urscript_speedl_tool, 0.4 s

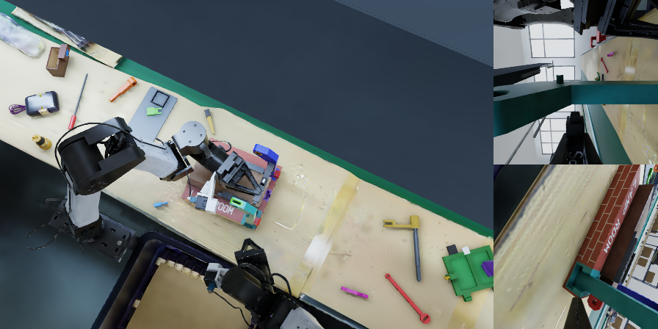R 4 1004 88, -17 64 75, -21 -77 61, 0. L 21 910 196, 79 -1 -61, 0 100 -1, 16. Camera 1053, 0 96 27, 100 0 0

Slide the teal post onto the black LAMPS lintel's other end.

speedl(in_tool([-0.001, 0.002, 0.035, 0.01, 0.02, -0.01]), a=5) # right
rq_move(255) # right
speedl(in_tool([0.000, 0.000, 0.000, 0.00, 0.00, 0.00]), a=5) # left
rq_move(255) # left
